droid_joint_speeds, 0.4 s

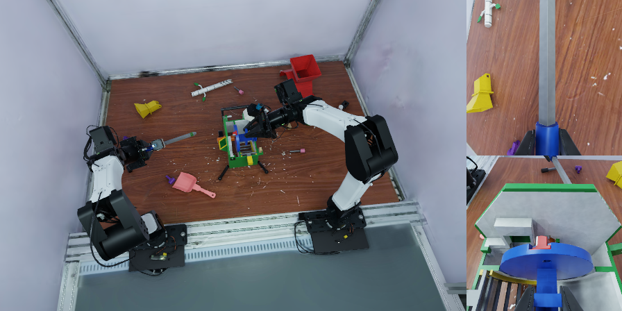R joints 22 96 65 -28 -55 -54, 294 -34 152, -4 86 -50, 100 5 0, 19. L joints 22 70 40 -31 33 96, 288 322 110, 59 -36 -72, -81 -24 -54, 18. Camera -199 45 936, 46 -2 -89, -9 -100 -2

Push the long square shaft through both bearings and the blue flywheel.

[0.00, 0.00, 0.00, 0.00, 0.00, 0.00, 1.00, -0.17, -0.25, -0.21, 0.18, 0.02, 0.01, 1.00]
